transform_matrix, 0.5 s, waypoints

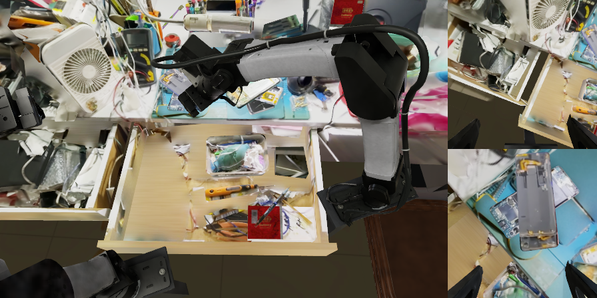R 380 8 83, 48 22 -85, 43 -90 1, 88. L 276 353 305, 49 1 -87, 1 -100 -1, 92. Camera -110 69 714, 45 -10 -89, -32 -94 -6
right matrix: 0.762 0.430 0.484 0.380 0.369 -0.903 0.221 0.008 0.532 0.010 -0.847 0.083; gripper: 0.088
left matrix: 0.872 0.006 0.490 0.276 0.003 -1.000 0.008 0.353 0.490 -0.005 -0.872 0.305; gripper: 0.092

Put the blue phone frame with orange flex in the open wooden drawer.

right matrix: 0.726 0.470 0.502 0.470 0.389 -0.883 0.263 0.037 0.567 0.004 -0.823 0.053; gripper: 0.087
